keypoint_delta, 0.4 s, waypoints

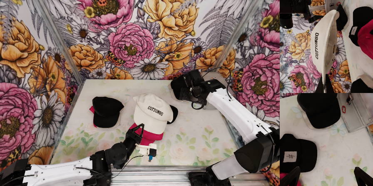R 302 565 437, 24 84 48, 94 -7 -34, 93. L 11 549 254, 53 7 84, -13 99 0, 3. Camera 795, 0 76 64, 100 0 0

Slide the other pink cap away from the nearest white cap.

R361509502480520465450547394 L389469531424503529423513532
